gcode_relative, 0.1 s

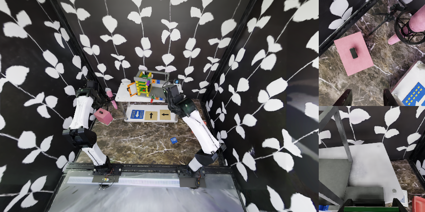R 368 -155 436, 89 -14 -43, -16 -99 0, 49. L 404 403 272, 40 25 -88, 70 -71 12, 39. Camera -125 -57 908, 64 0 -77, 2 -100 2

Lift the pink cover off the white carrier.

T1 G91 G1 X0.0 Y0.0 Z0.0 A0.0 B0.0 C0.0 S6.6
T2 G91 G1 X1.1 Y5.3 Z-8.5 A0.6 B0.5 C3.3 S37.8
